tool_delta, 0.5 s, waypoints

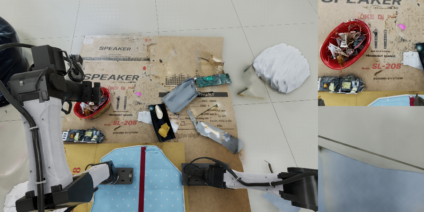R 622 802 -45, 15 98 15, 37 9 -92, 91. L -265 512 274, 0 91 41, 100 0 1, 92. Camera 834, -1 92 40, 100 1 0

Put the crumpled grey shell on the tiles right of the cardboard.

R521505436498503500501 L500500500
